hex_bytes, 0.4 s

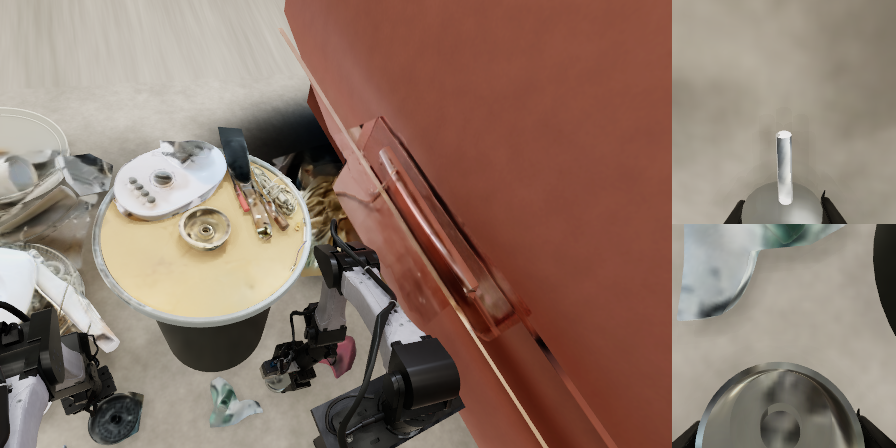R 91 1097 272, -52 82 -24, -42 0 91, 76. L -345 1117 208, -12 99 7, 81 6 58, 37. Camera 1136, 18 80 57, 98 -22 0

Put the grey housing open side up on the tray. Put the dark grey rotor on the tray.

8978476C67CC7F97FA9EB92A7856FB7E7815802FFF
